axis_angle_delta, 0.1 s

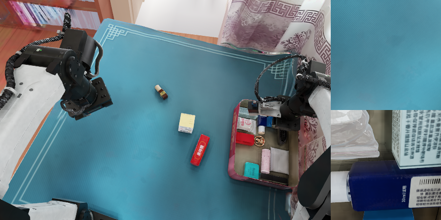R 459 -244 26, 6 1 -100, 99 9 6, 31. L 285 273 154, 14 2 -99, 68 -73 8, 50. Camera 94 18 699, 40 13 -91, 30 -95 0

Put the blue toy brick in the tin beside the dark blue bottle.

right rotation: -0.85 0.30 0.43 0.1; gripper: 2.6
left position: 0.0 0.0 0.0; gripper: 5.0
